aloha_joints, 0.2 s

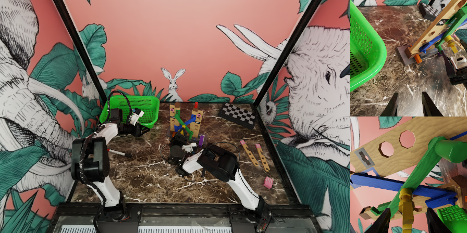R joints 59 134 67 75 71 106, 389 17 135, 97 -24 4, 13 38 -92, 50. L joints 7 100 64 -25 52 23, 398 216 142, 38 -76 -53, -63 -63 45, 32. Camera -122 54 879, 64 0 -77, 1 -100 1
[0.122, 1.745, 1.116, -0.435, 0.912, 0.405, 0.34, 1.027, 2.330, 1.161, 1.313, 1.238, 1.845, 0.53]

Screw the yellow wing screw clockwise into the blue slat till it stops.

[0.122, 1.745, 1.116, -0.435, 0.912, 0.405, 0.34, 1.033, 2.320, 1.148, 1.303, 1.278, 1.862, 0.55]
